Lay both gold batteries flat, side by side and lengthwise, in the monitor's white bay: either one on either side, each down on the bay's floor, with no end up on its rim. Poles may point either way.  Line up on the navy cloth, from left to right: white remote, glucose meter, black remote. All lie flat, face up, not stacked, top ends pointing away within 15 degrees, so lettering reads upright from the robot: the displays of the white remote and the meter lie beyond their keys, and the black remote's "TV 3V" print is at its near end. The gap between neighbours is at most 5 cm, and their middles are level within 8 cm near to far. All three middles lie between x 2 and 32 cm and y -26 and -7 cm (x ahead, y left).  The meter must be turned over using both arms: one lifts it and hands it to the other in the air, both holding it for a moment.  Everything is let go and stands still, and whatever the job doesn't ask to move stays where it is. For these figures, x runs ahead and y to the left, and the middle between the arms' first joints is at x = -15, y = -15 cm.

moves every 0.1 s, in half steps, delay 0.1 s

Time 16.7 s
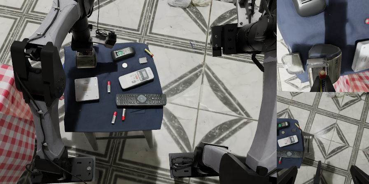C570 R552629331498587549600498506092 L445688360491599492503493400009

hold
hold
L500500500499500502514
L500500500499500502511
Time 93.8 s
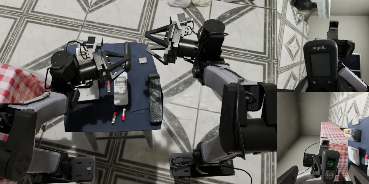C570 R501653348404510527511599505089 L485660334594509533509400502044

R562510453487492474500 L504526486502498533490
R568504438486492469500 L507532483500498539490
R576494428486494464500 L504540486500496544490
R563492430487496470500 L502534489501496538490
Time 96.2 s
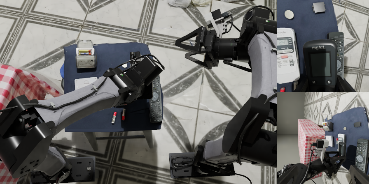C570 R524648336414543526546589504089 L495690322512593535599488497044

L465556496505484540490
L462542499505484528490
L466534499506486517490
L470532496506490513490
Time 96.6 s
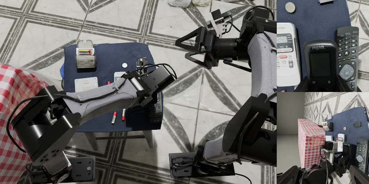C570 R524648336414543526546589504089 L494696322500593536600500499044

L470530492505490512490
L472536493503492511490
L477536496503492511490
L477536496502492508490
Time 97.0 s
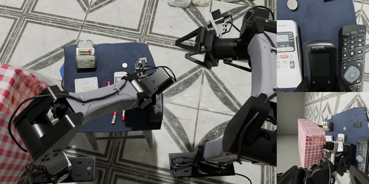C570 R524648336414543526546589504089 L493699321499593537600502500044

L477536496502492508490
L479534497502492508490
L480530498502492508490
L480530498502492508490
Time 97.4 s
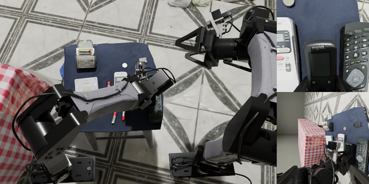C570 R524648336414543526546589504089 L493701321498593537600502500044

L478528499502492508490
L477526496502492508490
L475524495501492510490
L475520495501492510490
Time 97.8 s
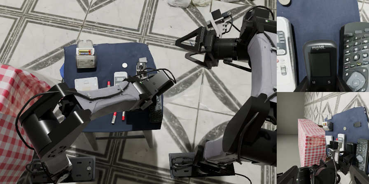C570 R524648336414543526546589504089 L493703322499593537600501500044

L475520495501492510490
L475518495501492510490
L475518495502492508490
L477514496502492508490
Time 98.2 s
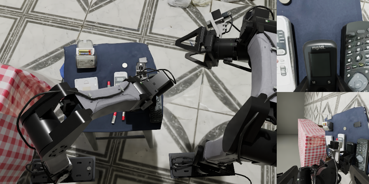C570 R524648336414543526546589504089 L492704321497593537600503501044

L483508497503494506490
L493502500
L497502498
hold
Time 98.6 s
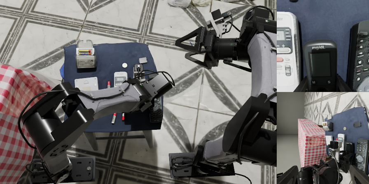C570 R524648336414543526546589504089 L490705321494592538600505504044

hold
hold
hold
L498500499497502501515
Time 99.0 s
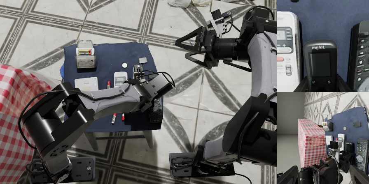C570 R524648336414543526546589504089 L490705321493592538600505504044

L498500499497502501515
L499502497497502501512
hold
hold
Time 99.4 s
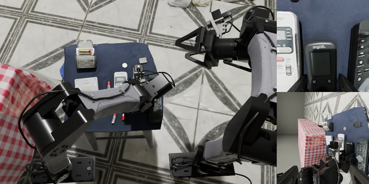C570 R524648336414543526546589504089 L490705321493592538600506504058

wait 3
L502482501
L502462501
L497418501
L494374503
L464352507501502494500
L428354509501500494500
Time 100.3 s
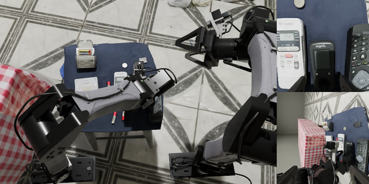C570 R524648336414543526546589504089 L490693322494592539600505503058

L389380505
L378400504496502500500
L376410498494506499500
L376418495492510498500
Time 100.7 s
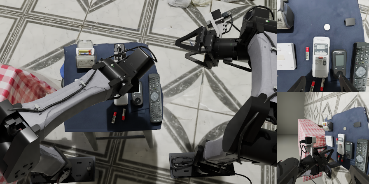C570 R524648336414543526546589504089 L472676327494591540600503508058

L378422492492512498500
L383422490493512496500
L391418493496514495500
L395408497500516493500
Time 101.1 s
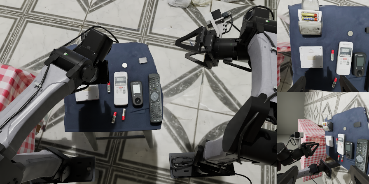C570 R524648336414543526546589504089 L450667327492593535599504510058

L400402502502516492500
L401402500502518492500
L443428495502518492500
L484454488501520494500
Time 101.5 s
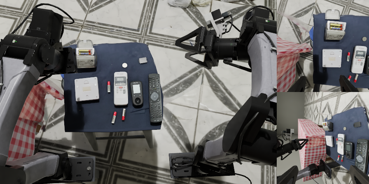C570 R524648336414543526546589504089 L430654331492593536599503512058

L513478485501520494500
L518478489502514492500
L515476495506508494500
L514476496507506492500
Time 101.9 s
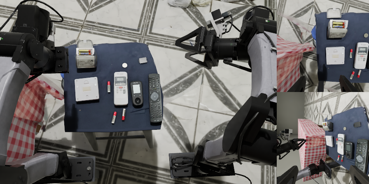C570 R524648336414543526546589504089 L431654329495594533600503506058

L510476499507504495500
L507480500507502495500
L503484499505502499500
L502492501
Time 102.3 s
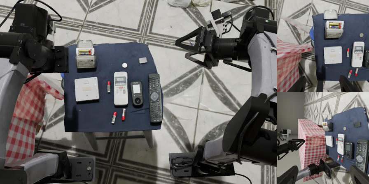C570 R524648336414543526546589504089 L432652329498593536600500504058

hold
hold
hold
hold
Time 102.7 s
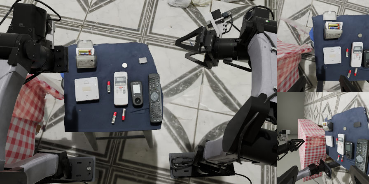C570 R524648336414543526546589504089 L432651329498593536600500504058

hold
hold
hold
hold
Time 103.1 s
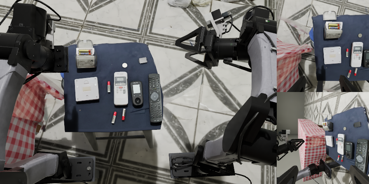C570 R524648336414543526546589504089 L432651329498593536600500504058

hold
hold
hold
hold
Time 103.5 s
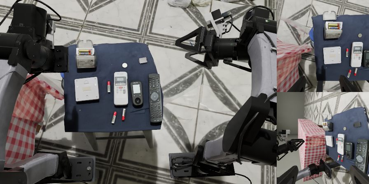C570 R524648336414543526546589504089 L432651329498593536600500503058

hold
hold
hold
hold
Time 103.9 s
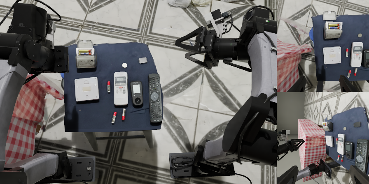C570 R524648336414543526546589504089 L432651329498593536600500503058

done
